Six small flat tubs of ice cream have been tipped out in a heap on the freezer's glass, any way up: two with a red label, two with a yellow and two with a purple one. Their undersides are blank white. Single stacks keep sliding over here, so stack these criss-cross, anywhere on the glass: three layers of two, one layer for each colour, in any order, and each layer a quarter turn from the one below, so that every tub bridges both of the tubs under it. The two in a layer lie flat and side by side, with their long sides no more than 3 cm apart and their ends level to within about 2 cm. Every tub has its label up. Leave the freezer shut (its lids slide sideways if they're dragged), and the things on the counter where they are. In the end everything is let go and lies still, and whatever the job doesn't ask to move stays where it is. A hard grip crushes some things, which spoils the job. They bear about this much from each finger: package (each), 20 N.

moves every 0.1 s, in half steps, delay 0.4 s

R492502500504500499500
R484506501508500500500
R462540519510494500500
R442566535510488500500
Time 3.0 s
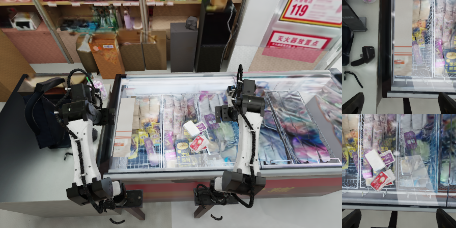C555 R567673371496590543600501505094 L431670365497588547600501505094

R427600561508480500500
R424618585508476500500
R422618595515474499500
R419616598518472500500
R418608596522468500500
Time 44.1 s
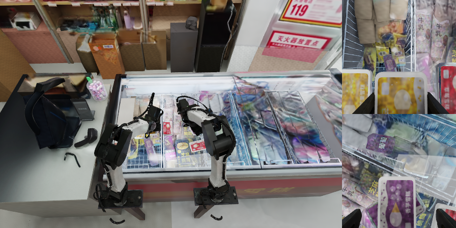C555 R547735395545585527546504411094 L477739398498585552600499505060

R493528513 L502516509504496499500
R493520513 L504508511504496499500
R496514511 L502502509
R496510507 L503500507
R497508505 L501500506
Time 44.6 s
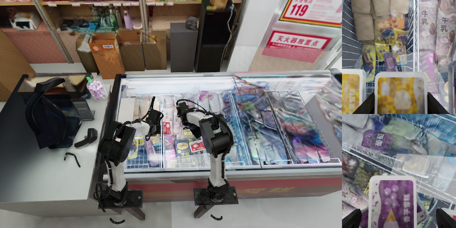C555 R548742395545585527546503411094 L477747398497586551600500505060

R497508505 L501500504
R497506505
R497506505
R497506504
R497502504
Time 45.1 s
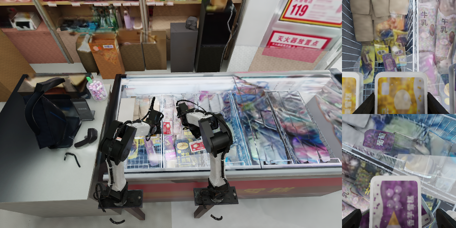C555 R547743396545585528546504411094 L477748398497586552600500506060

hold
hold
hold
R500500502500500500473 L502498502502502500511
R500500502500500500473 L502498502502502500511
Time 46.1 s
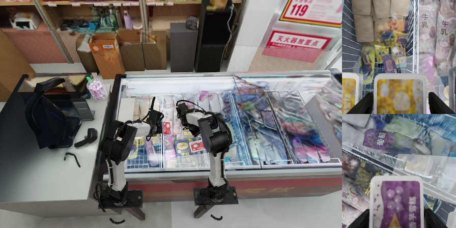C555 R547744396545585528546505412066 L477748399497585553600499507069

hold
R500468502505500503500 L500472500504500499500
R500438500511500504500 L500442500509500496500
R496404509511500504500 L505406507509500496500
R493374517511500504500 L507370514509500496500
R470384506508478502500 L489356502509500498518
R455410483502458498500 L467360481504500499518
R432440464497426493500 L418392433491502502510
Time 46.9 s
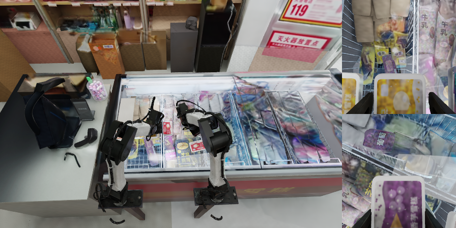C555 R547741396544585528546505412060 L477745399497585553600499507070

R416458463496404491500 L382416405484502507500
R398468471498390491500 L360424394483502505500
R378466488503382496500 L362436385483506505500
R358466494506378499500 L371428392485510503500
R348466496508376502500 L379418402489514502500
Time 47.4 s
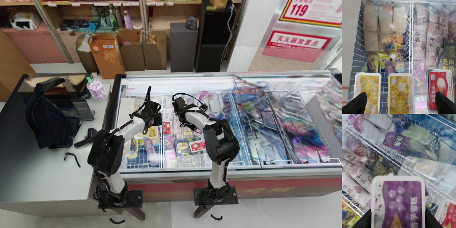C555 R539727396537584540566506425060 L473722399498581559600497508087

R335472500509376504500 L389428404490516500500
R328476504509376504500 L400430409492518500500
R327480500509376506500 L435468426489520496500
R325484500509374506500 L467502440483520493500
R332486493507372507500 L500516461485520491500
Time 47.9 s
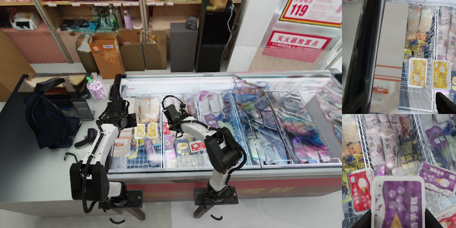C555 R516726390509585551599497488060 L441705384491582556599501514087

R342488487505370507500 L513510474491518492500
R354490485504370509500 L516504483495512493500
R367496482504368509500 L515502487497508493500
R395504475500374508500 L513502488497506493500
R418508471498378508500 L513502488498506491500
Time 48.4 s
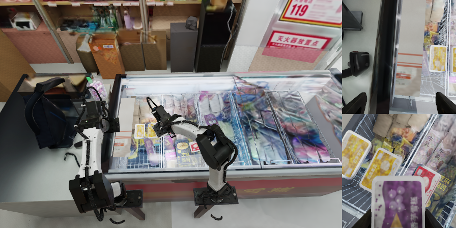C555 R489728388476588542581494559060 L427700374492586551599503511087

R450516465496404507500 L510500490499504494500
R475524464495426507500 L507500493
R490514469492454509500 L505498495
R489500482494472511500 L503498496
R487484495495486513500 L501498496
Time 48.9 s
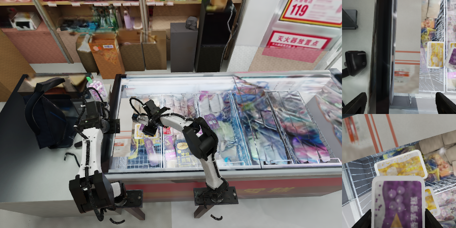C555 R467733387456589513514493599060 L428701373496587550600501507087

R485476501497492516500 L498496498
R485476503497496516500 L498498498
R487478504495496513500
R487478504496498511500
R489482504498498510500
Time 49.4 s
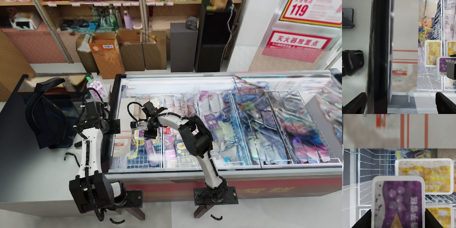C555 R468738383457590503496495600060 L429701373497587550600499506087

R495494497497500505500
R499500496
hold
hold
hold
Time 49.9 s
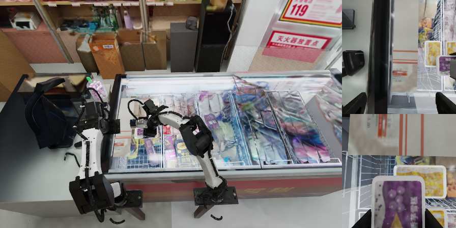C555 R466735383452588501494496600060 L429700373497586550600500506087

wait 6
R504514501
R504524503
R504538503
R501546506502502500500
R498550508
R498552508
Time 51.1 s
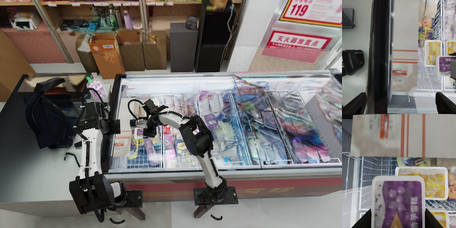C555 R466735383451587500494497600060 L429701372497587550600500506087

R498540508
R498530508
R497520505
R497518505
R499518504
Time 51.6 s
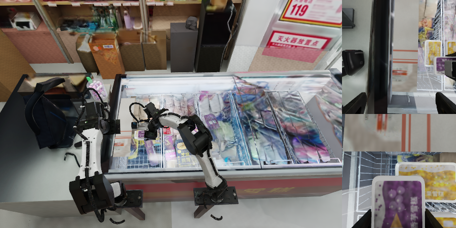C555 R467741383451587500494497600060 L429701372497587550600500506087

R500518502
R502518500
R502518500
R502516500
R502510500
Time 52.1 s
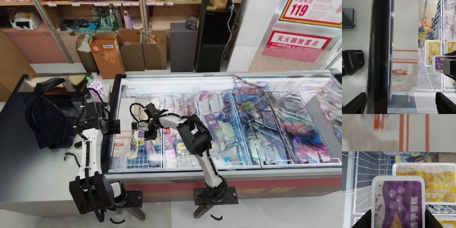C555 R466742384450587501495496600060 L429701372497587550600500506087

hold
hold
hold
hold
R500498500500502498520
